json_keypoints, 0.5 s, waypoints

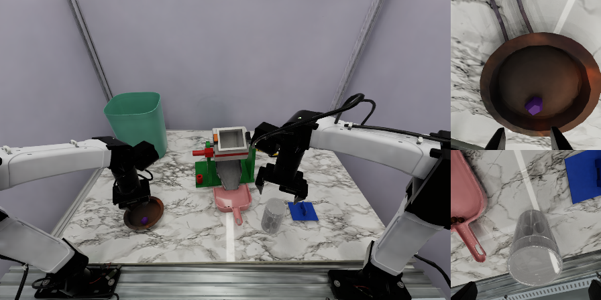R 188 -157 160, 1 2 -100, -34 -94 -2, 94. L 200 292 77, 2 8 -100, 38 -92 -6, 37. Camera -176 7 636, 77 -1 -64, 0 -100 1
{"right": {"points": [186.0, -159.3, 279.8, 207.2, -103.6, 161.2, 168.1, -210.1, 158.5]}, "left": {"points": [197.3, 283.3, 196.2, 210.9, 266.3, 74.9, 189.1, 318.6, 78.4]}}

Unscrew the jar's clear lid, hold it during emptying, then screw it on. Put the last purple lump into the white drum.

{"right": {"points": [181.4, -159.5, 279.4, 201.9, -106.1, 159.4, 159.5, -212.2, 159.3]}, "left": {"points": [198.8, 283.5, 196.6, 206.8, 257.3, 76.4, 187.6, 310.3, 76.8]}}
